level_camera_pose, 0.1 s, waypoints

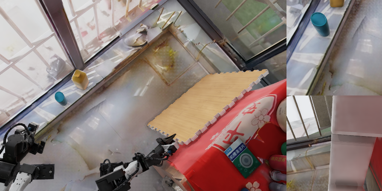R 330 1320 19, 75 4 66, 64 20 -74, 13. L -351 1247 29, 25 78 58, 92 0 -40, 93. Camera 1747, 12 98 17, 99 -12 0
R583830255575504566564520426013 L412812257525578558592500460093

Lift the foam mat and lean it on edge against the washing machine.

R583831254576506564562521424000 L412812257526578557592499460094
